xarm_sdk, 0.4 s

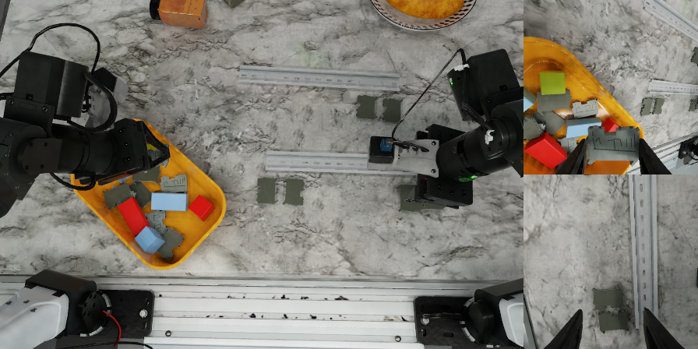R 201 -196 80, 3 32 -95, 99 -11 0, 53. L 221 194 126, 26 -41 -88, 11 -89 44, 46. Camera 7 -6 712, 30 6 -95, 2 -100 -5
right.set_servo_cartesian([201.1, -196.5, 80.0, -179.8, -18.8, 83.5])
right.set_gripper_position(493)
left.set_servo_cartesian([220.7, 194.2, 126.1, 153.1, -10.7, 12.6])
left.set_gripper_position(429)

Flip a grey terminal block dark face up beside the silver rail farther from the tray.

right.set_servo_cartesian([224.2, -149.1, 125.6, -179.3, -42.8, 75.5])
right.set_gripper_position(491)
left.set_servo_cartesian([230.7, 144.9, 173.6, 130.7, -1.8, 12.6])
left.set_gripper_position(332)
